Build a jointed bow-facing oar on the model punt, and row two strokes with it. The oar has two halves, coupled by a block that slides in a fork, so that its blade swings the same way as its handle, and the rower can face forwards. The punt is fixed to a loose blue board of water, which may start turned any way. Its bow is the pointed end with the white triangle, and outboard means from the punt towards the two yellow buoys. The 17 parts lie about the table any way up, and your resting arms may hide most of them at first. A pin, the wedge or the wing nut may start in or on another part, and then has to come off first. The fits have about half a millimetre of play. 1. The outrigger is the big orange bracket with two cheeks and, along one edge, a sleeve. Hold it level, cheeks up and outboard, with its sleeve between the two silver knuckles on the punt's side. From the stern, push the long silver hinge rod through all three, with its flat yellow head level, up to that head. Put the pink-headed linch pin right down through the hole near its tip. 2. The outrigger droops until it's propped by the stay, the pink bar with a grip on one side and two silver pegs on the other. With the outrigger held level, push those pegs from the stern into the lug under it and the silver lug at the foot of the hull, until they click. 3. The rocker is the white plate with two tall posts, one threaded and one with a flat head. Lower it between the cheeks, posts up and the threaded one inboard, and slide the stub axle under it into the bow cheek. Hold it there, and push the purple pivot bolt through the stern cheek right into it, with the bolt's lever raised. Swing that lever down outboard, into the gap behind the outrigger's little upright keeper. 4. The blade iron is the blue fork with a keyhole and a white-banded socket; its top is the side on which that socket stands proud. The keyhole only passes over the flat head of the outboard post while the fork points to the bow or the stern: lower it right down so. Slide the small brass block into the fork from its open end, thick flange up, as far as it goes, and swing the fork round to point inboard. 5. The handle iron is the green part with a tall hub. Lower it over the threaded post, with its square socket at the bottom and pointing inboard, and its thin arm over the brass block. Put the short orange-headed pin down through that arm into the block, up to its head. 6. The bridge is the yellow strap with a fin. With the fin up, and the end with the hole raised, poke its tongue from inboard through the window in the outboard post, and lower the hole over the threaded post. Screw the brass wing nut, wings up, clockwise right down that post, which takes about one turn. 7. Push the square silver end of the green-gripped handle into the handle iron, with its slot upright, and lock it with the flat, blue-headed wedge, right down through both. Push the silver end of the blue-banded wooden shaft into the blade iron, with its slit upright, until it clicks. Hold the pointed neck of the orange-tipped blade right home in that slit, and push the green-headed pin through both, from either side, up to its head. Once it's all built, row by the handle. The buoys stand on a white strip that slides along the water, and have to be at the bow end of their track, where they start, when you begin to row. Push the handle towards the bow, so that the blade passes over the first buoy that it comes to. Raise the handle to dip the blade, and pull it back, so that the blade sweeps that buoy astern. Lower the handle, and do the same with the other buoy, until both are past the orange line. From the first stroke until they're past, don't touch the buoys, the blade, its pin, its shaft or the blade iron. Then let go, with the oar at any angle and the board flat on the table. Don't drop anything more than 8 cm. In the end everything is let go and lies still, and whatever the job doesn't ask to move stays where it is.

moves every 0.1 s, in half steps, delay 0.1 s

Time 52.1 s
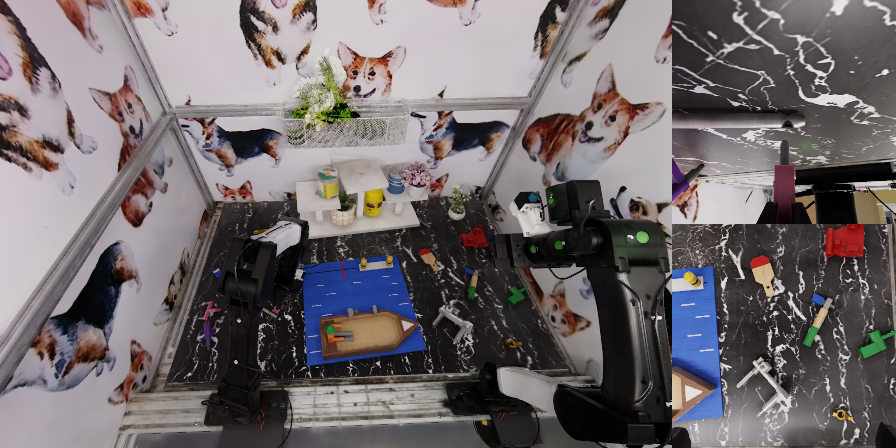C548 R592631344497585552600502503090 L452701346470579447588501452009

L496492487492500503492
L496492487492500503492
L497492485492500503492
L497492485492500503492
L496492487492500503492
L496492487492500503492
L495490493505498507492
L495486502521496511492
L495484509536494514492
L495486522551494515492
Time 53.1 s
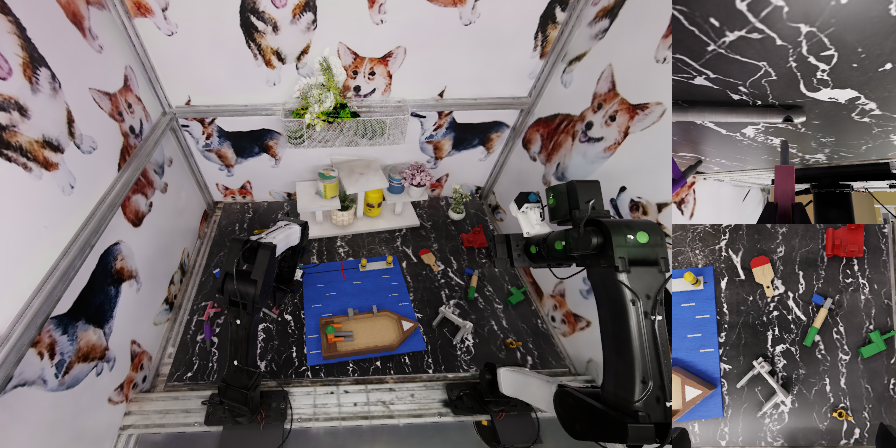C548 R592631344497585552600502503090 L451699345468580449589506454009

L497496539560492515492
L500510556568490513492
L506524575576488510492
L510528589583488505492
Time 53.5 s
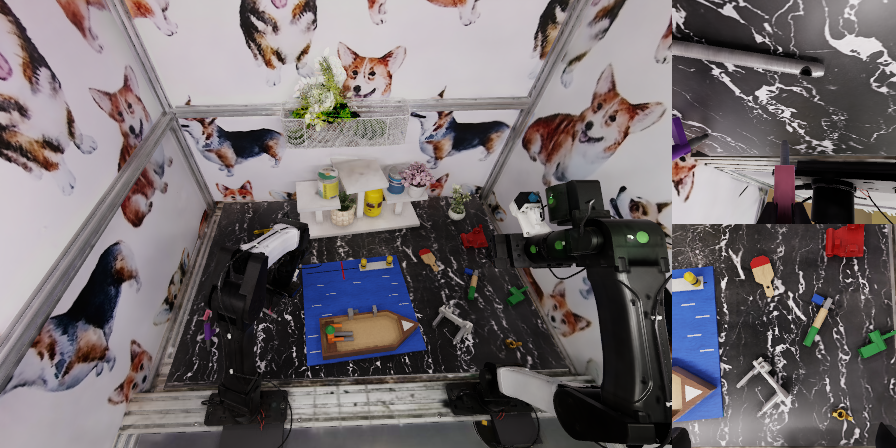C548 R592631344497585552600502503090 L449694342462583460589521459009

L512530597587486503492
L514526602589486502492
L517526606590484500492
L519524610591484498492
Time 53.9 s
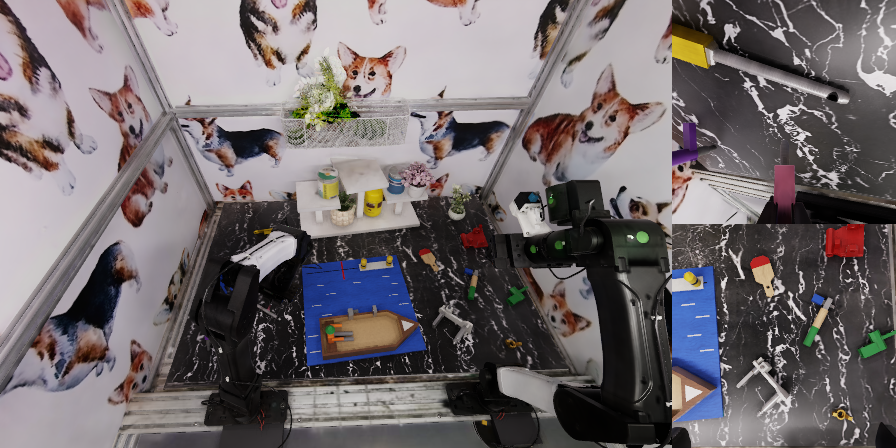C548 R592631344497585552600502503090 L448695344458588479589535470009

L519522610593482495492
L520518612594482493492
L522516613595480491492
L525512617594480488492
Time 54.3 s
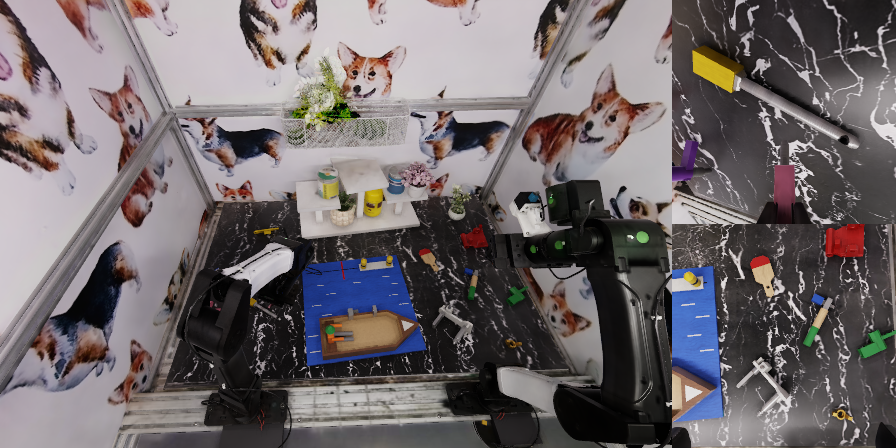C548 R592631344497585552600502503090 L447698347457590499589543486009

L526510615595478487492
L526506615597478483492
L526502613598478481492
L526498613599478480492
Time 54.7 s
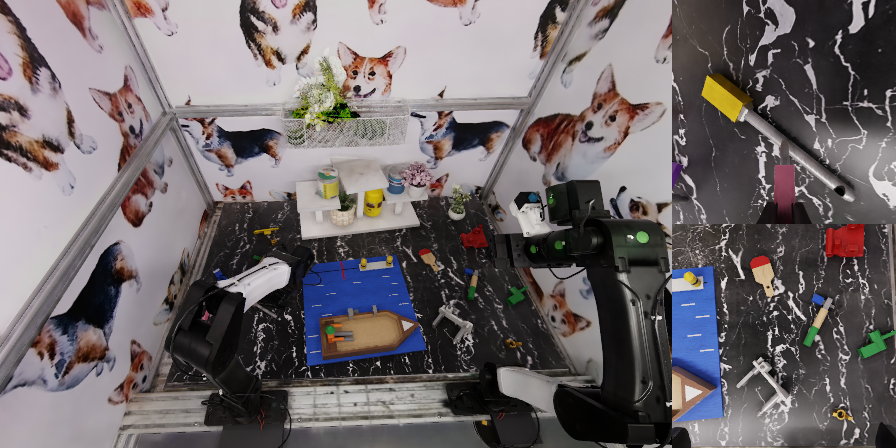C548 R592631344497585552600502503090 L447702350456588518590544505009

L528492614597478479492
L529488612598476477492
L531482613598476472492
L531478609599476471492
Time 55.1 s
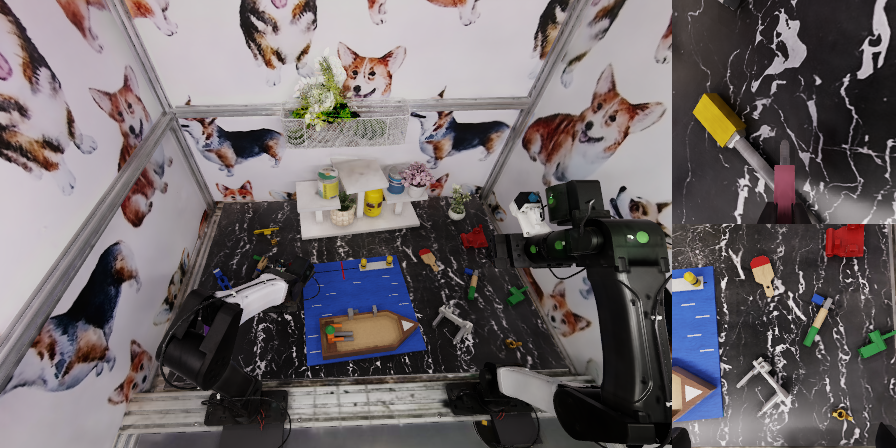C548 R592631344497585552600502503090 L446707354456583535590538523009

L530474606600476469492
L531468604600476469492
L530468602596476467492
L529466601589478468492
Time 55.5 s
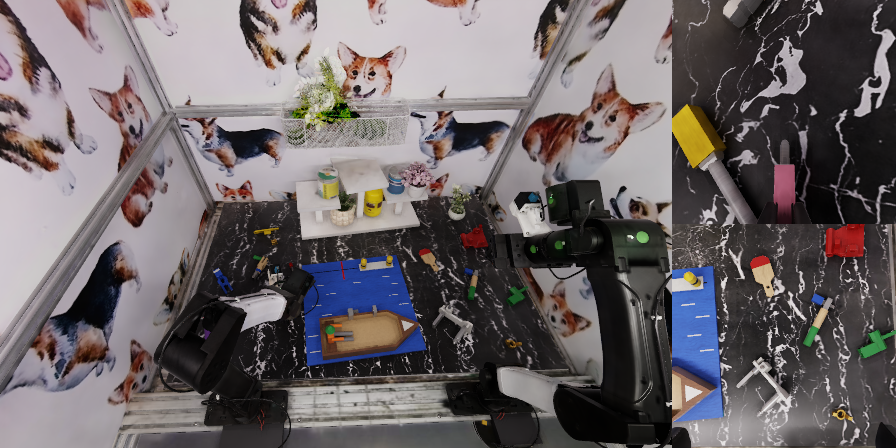C548 R592631344497585552600502503090 L446710357457575551589525538009

L527464591576482472492
L525466581564488477492
L525466574555492481492
L524472567547494484492
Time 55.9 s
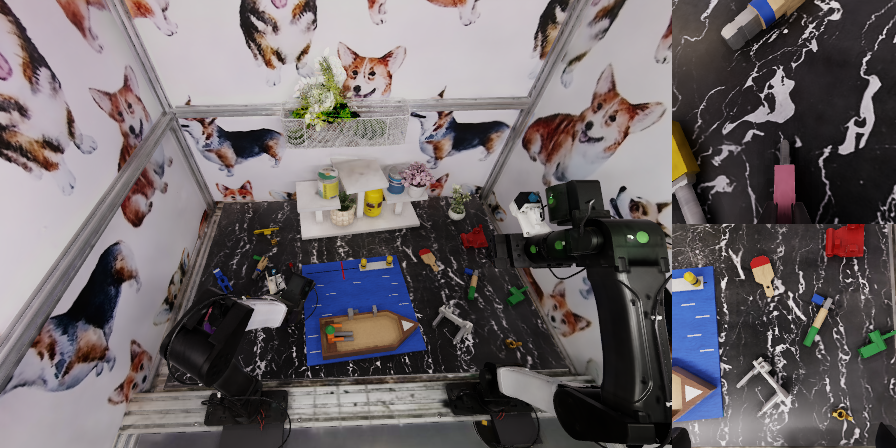C548 R592631344497585552600502503090 L447712361458569559588514546009

L521476563544494485492
L519476559541494486492
L519478555540496485492
L519478550537498485492
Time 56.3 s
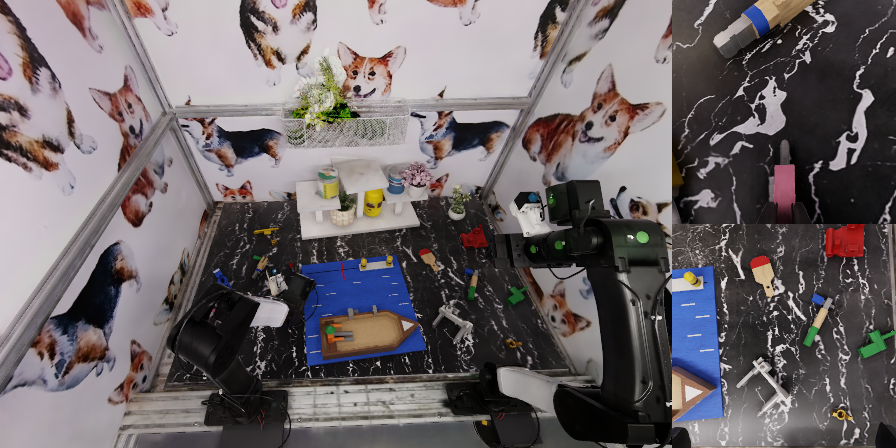C548 R592631344497585552600502503090 L447713363458567561587512547009

L521478547534498486492
L520478544532498485492
L521476542532498487492
L519476542530498486492
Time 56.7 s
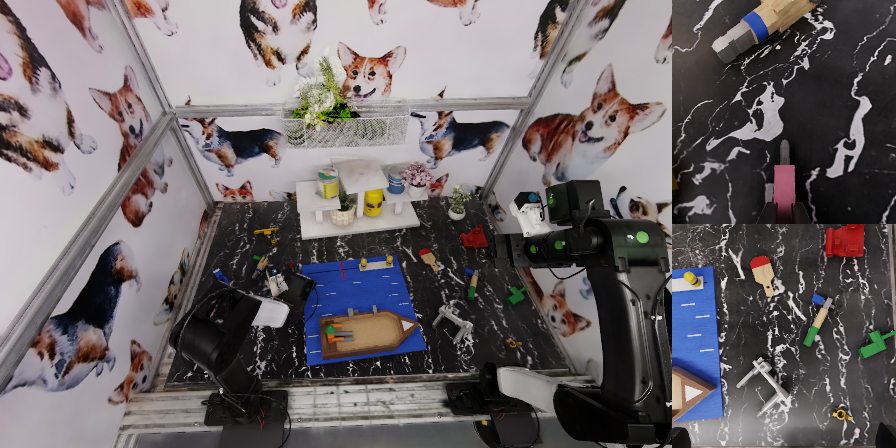C548 R592631344497585552600502503090 L447713364458566562587511548009

L519476542530500486492
L519476542530500486492
L520476540528500485492
L521476538525500486492
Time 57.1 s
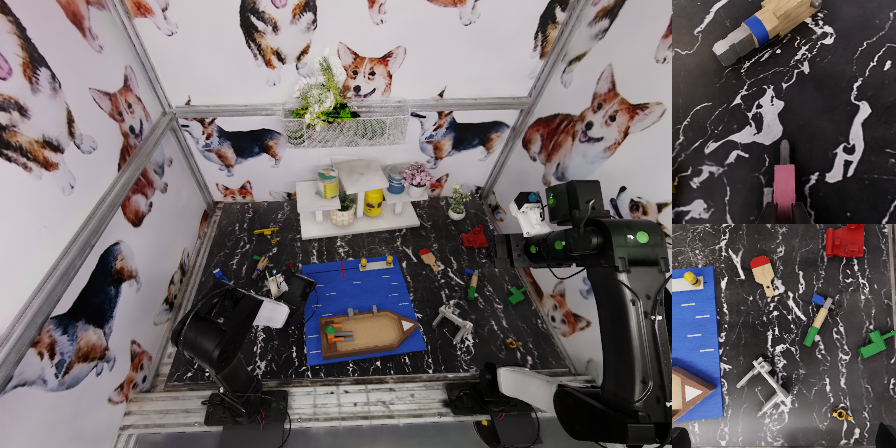C548 R592631344497585552600502503090 L447713365457564564587509549009

L520476535523502487492
L519476533522502489492
L516476529520502488492
L515476528518500491492
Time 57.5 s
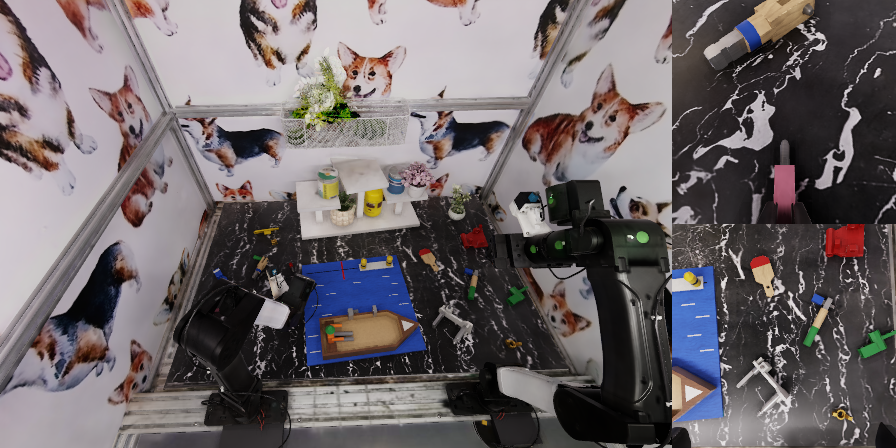C548 R592631344497585552600502503090 L448713366459563566587505549009

L510478523515500492492
L507480517512500495492
L503486511508498497492
L503490506
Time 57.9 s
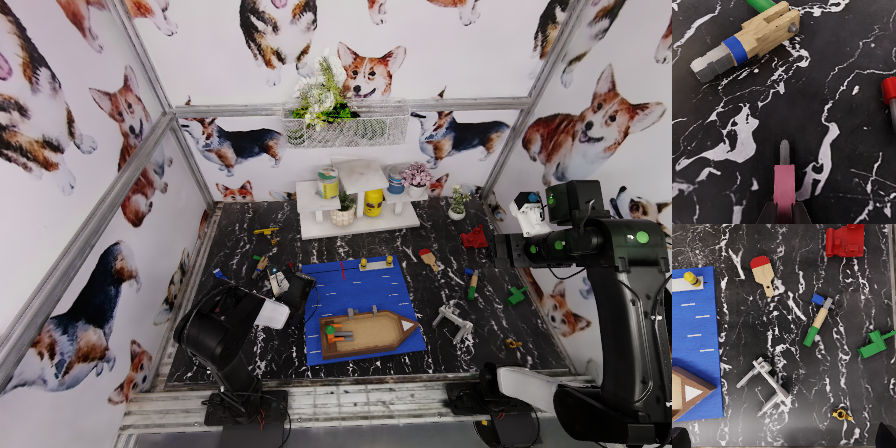C548 R592631344497585552600502503090 L450711369462560570587499549009

L500492504
L498492504
L498492504
L501492503
L500492504
L498494504
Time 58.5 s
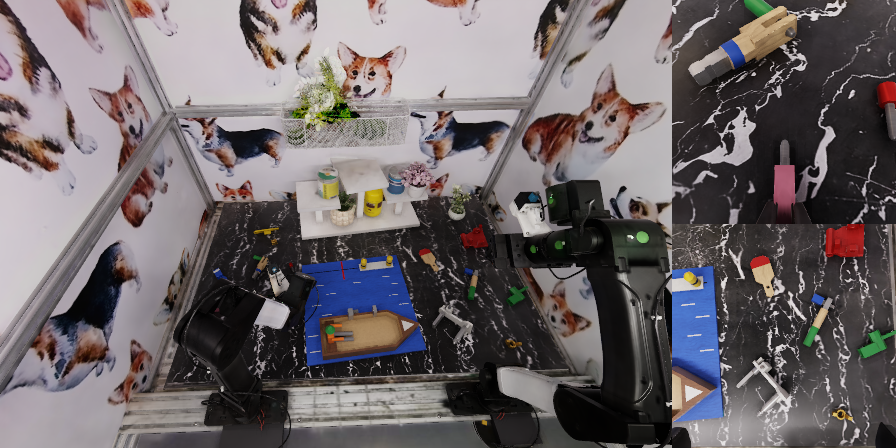C548 R592631344497585552600502503090 L450711369462560570587499549009

L497496501
hold
hold
hold
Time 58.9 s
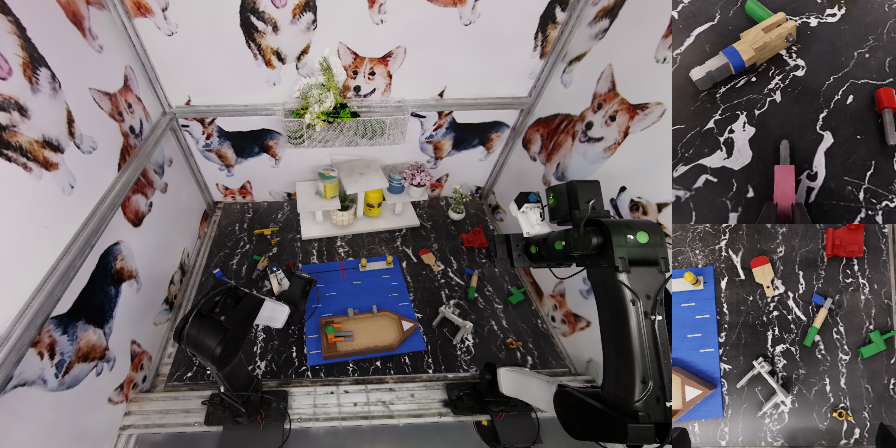C548 R592631344497585552600502503090 L450710369461560570587499549009

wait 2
L503506499
L503512499
L503512499
L504518500500502500492
L505524498
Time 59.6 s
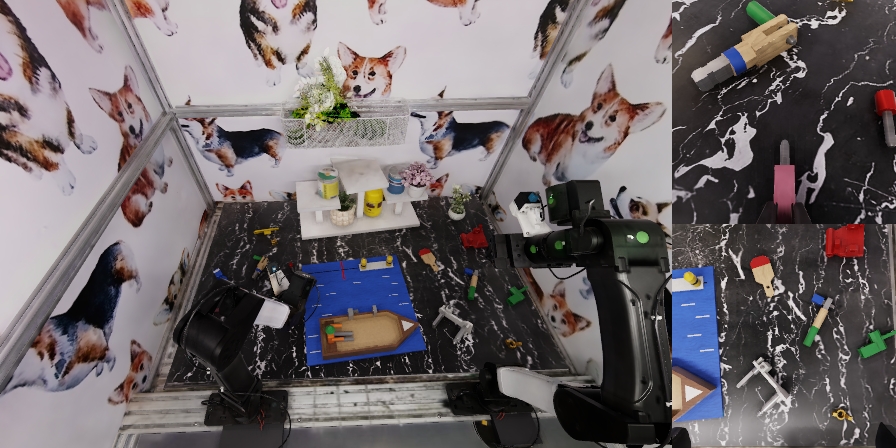C548 R592631344497585552600502503090 L450710370461559571587498549009

L505526496
L503522495
L499518493
L497518492
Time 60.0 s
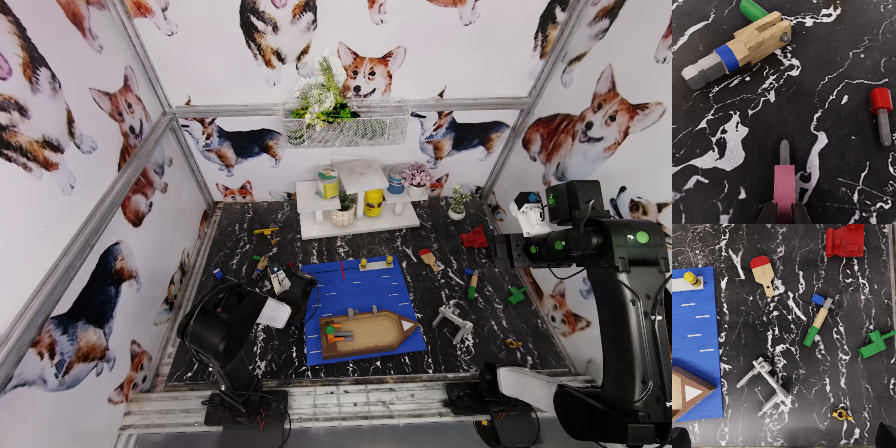C548 R592631344497585552600502503090 L451711370462559571587498549009

L497518492
L497520492
L497518489
L497512492
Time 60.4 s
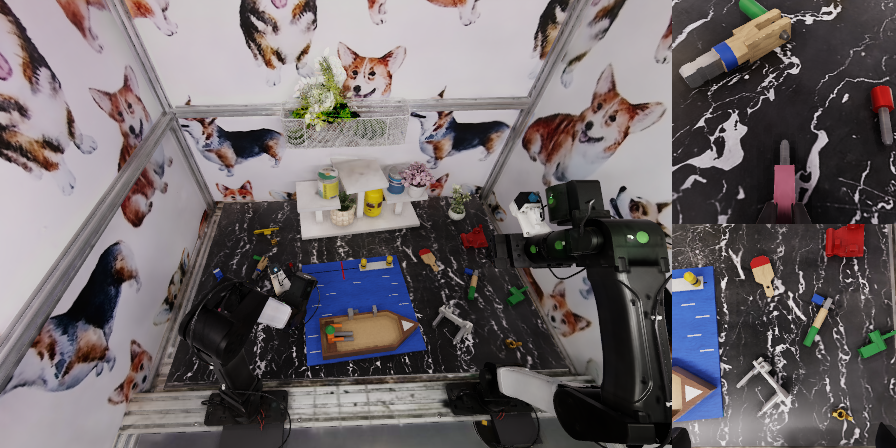C548 R592631344497585552600502503090 L450713369461559571587499549009

L500504496
hold
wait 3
L500500500500500500516
L500500500500500500516
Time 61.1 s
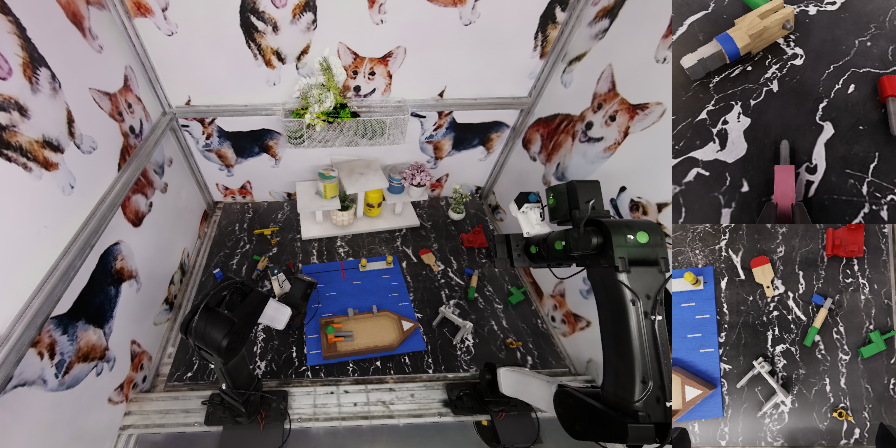C548 R592631344497585552600502503090 L450713369461559571587499549010

L500500500500500500514
hold
hold
hold
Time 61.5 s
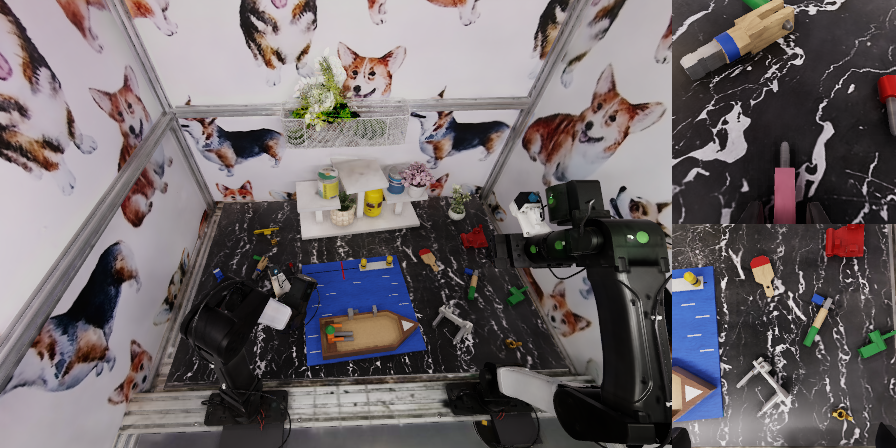C548 R592631344497585552600502503090 L450713369461559571587499549024

L505494491
L509486482
L512478472
L510470467
L499470477492502507500
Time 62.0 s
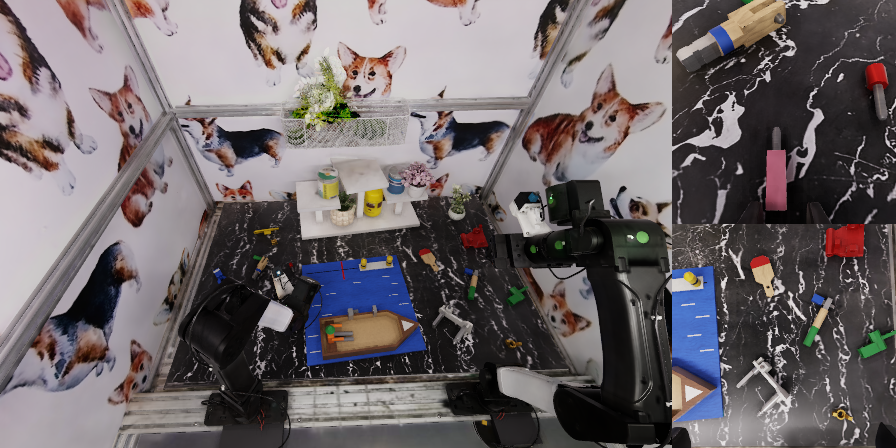C548 R592631344497585552600502503090 L454711366463559572588499547024

L487476482482506513500
L479478489473512522500
L482474495470518523500
L483470498465524524518
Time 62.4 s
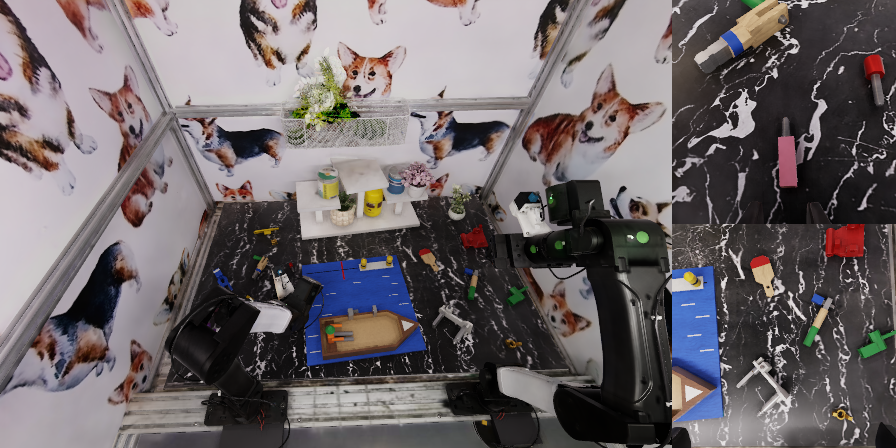C548 R592631344497585552600502503090 L452708364461562568590510543024

L484470496460528524518
L482472495456530524510
L483472493454532523500
L482474491455536522500
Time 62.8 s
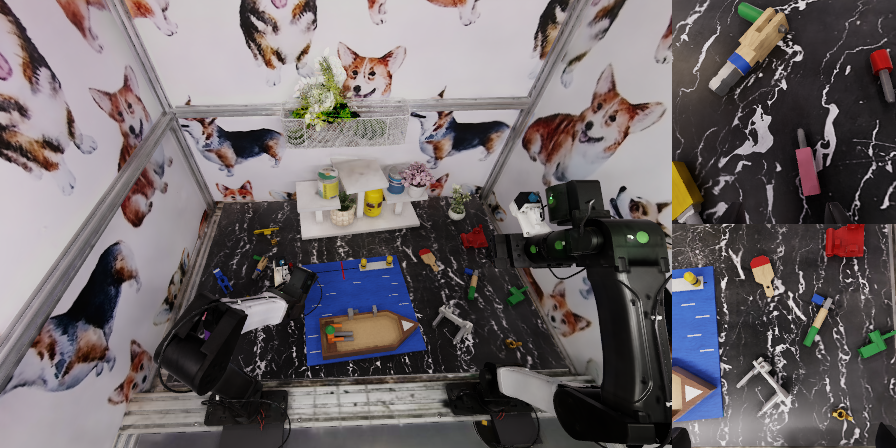C548 R592631344497585552600502503090 L449704365460569561591528529042

L484472487454536519500
L484470487455538517500
L487468491456538515500
L485468490457540513500
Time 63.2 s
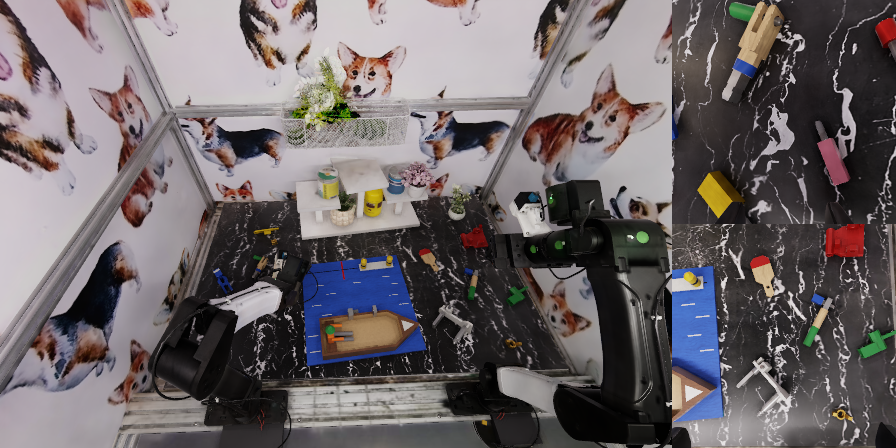C548 R592631344497585552600502503090 L446701365461576552591541508042

L486468488455542513500
L484466487457542509500
L486464488458544507500
L485466485457544505500
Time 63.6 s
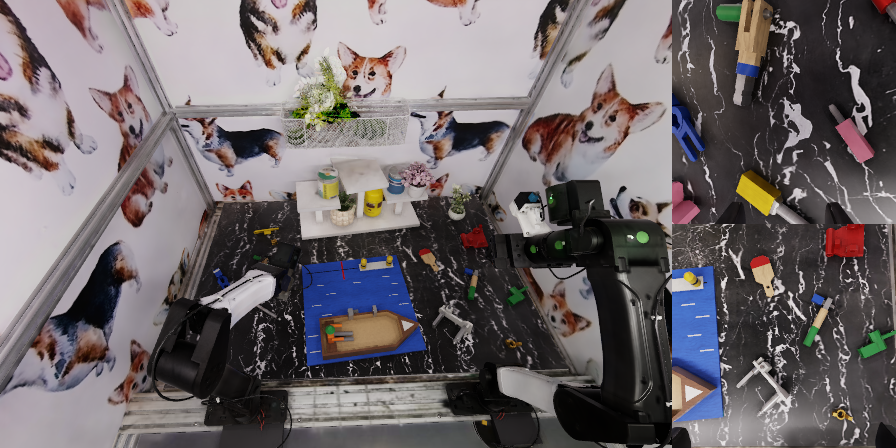C548 R592631344497585552600502503090 L443697364463583542587547483042

L483468484458546503500
L483472484459546501500
L482476484458548498500
L482480482459548497500
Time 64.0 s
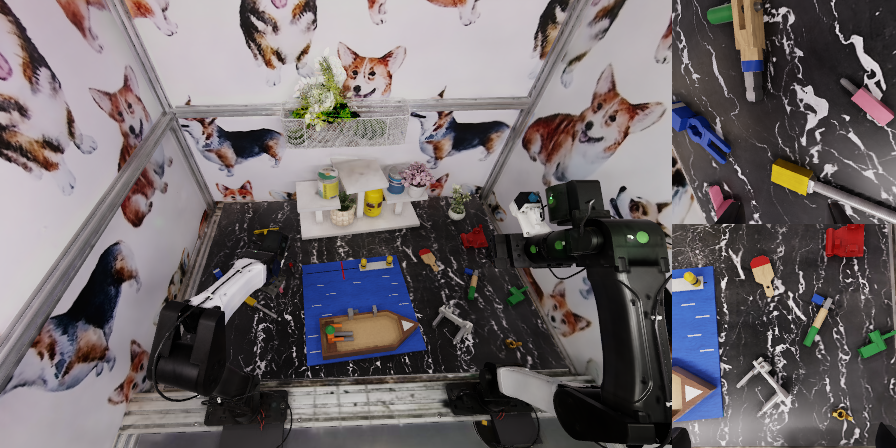C548 R592631344497585552600502503090 L439692364468588534579545459042

L482482484458550494500
L482486484459550492500
L482488484461552489500
L480494483464554488500
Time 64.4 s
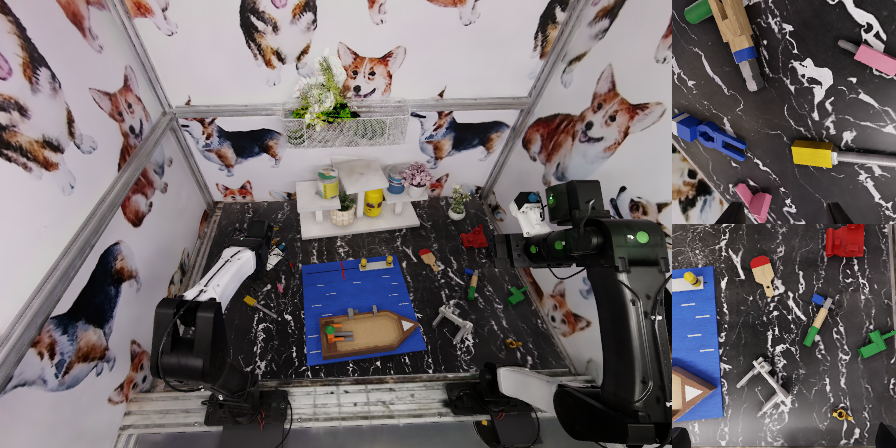C548 R592631344497585552600502503090 L434690364474594524569535436042

L480496483465554484500
L482502484469554482500
L484506487471554478500
L487510486475556475500
